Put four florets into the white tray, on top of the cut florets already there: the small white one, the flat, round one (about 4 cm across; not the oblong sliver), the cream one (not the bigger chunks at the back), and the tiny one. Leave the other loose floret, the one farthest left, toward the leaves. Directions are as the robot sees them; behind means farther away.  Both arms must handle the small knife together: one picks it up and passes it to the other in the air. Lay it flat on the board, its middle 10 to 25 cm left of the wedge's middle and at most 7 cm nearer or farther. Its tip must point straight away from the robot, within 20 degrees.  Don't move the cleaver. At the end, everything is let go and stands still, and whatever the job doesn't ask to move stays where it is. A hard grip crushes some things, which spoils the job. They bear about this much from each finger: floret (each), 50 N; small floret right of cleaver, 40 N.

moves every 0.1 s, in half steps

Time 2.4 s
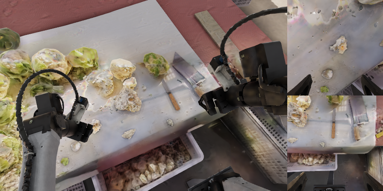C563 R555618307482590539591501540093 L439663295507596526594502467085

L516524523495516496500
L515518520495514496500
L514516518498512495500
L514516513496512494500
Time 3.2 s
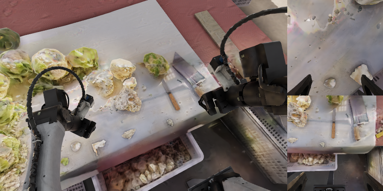C563 R555618307482590539591501540093 L440668300509597524591502458085

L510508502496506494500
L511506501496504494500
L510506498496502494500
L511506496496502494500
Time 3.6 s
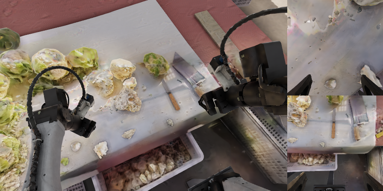C563 R555618307482590539591501540093 L440668300509597525591502458085

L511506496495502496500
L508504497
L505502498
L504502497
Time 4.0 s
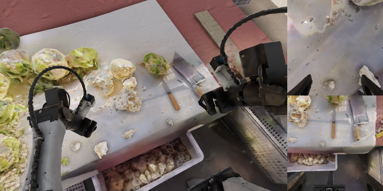C563 R555618307482590539591501540093 L441668300511597523590500457085

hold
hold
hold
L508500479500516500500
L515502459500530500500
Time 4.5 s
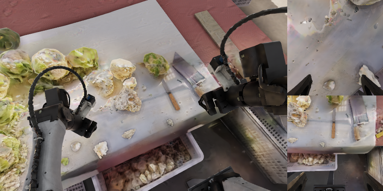C563 R555618307482590539591501540093 L442669299512597522589500454085

L521502437500542500500
L523492429503548499500
L521476432508552502500
L518472433511552501500
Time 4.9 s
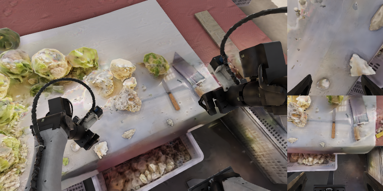C563 R555618307482590539591501540093 L446671289518597517575498434085

L516480433508550502500
L516486439506544501500
L514488447504538500500
L507488461503526499500
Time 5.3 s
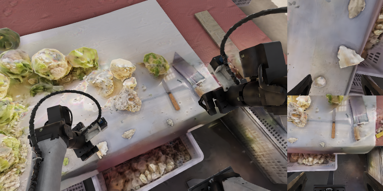C563 R555618307482590539591501540093 L449671282520597514561499421085

L505488465503522499500
L505488465503518499500
L507488461503516499500
L508486464503514499500
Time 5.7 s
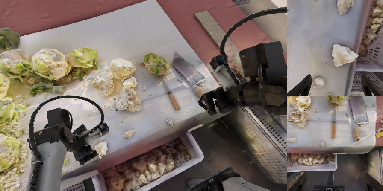C563 R555618307482590539591501540093 L450671279522597512551500414085

L507488466503514499500
L507488466501512498500
L505490465501512498500
L504490473501508498500
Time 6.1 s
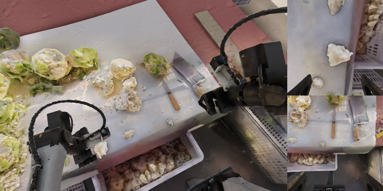C563 R555618307482590539591501540093 L451671276523597511545500410085

L502490477
L502490481
L502490481
L501488483
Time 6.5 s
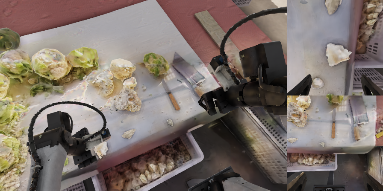C563 R555618307482590539591501540093 L451671275523597511543500410085

L501488483
L501490485
L501494489
L501500494
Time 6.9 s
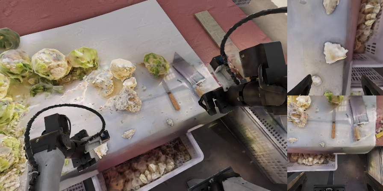C563 R555618307482590539591501540093 L451669274523597512543501410085

hold
hold
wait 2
L506530505
L514560509
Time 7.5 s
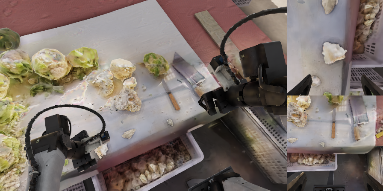C563 R555618307482590539591501540093 L451671273524596511544500410085

L517572515
L517582526
L520590534
L512572530
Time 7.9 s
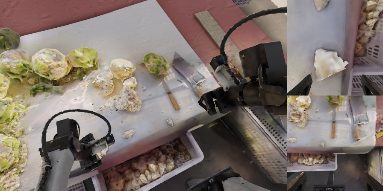C563 R555618307482590539591501540093 L454682273525597509542498409085

L508550526
L501528527505496503500
L501520521504496502495
L505518513500498500495
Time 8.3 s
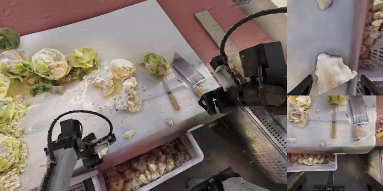C563 R555618307482590539591501540093 L454685275523596512543501410081

L506518507497498501492
L506518505497498501492
L506518505497498501492
L506516505497498501492
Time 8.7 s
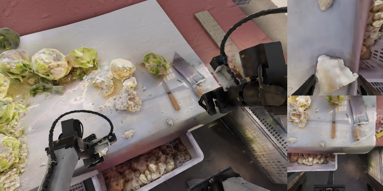C563 R555618307482590539591501540093 L455686275524596512544501410070

L503514504497498501492
L501508503497498501492
L497504501500500500492
L497502501500500500492
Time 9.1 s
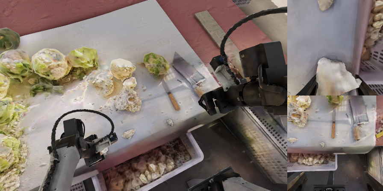C563 R555618307482590539591501540093 L455687276524596512544500410062

L497502501500500500492
L497502501500500500495
L497500501500500500506
L504474497
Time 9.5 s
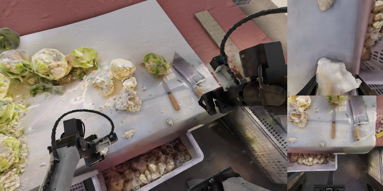C563 R555618307482590539591501540093 L455687276524596512544500410062

L510446494
L513420491
L516396490
L511408496
